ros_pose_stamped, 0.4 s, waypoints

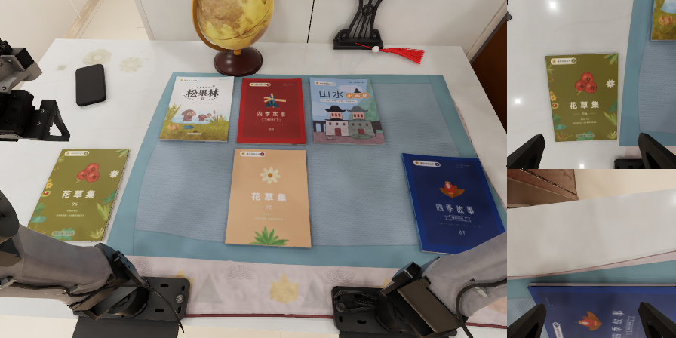R 224 -502 62, 7 -4 -100, -99 11 -8, 91. L 233 397 176, 24 -1 -97, 0 -100 1, 92. Camera -45 -5 545, 51 5 -86, 5 -100 -2
right_pose: {position: {x: 0.2236, y: -0.5017, z: 0.0618}, orientation: {x: -0.667, y: 0.744, z: -0.040, w: 0.014}}
right_gripper: {position: 0.0913}
left_pose: {position: {x: 0.2328, y: 0.3968, z: 0.1756}, orientation: {x: 0.992, y: 0.002, z: 0.123, w: 0.007}}
left_gripper: {position: 0.0918}

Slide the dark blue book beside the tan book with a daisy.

right_pose: {position: {x: 0.2132, y: -0.5047, z: 0.0224}, orientation: {x: -0.681, y: 0.732, z: 0.001, w: 0.000}}
right_gripper: {position: 0.0919}
left_pose: {position: {x: 0.2336, y: 0.3969, z: 0.1756}, orientation: {x: 0.992, y: 0.005, z: 0.125, w: 0.001}}
left_gripper: {position: 0.0920}
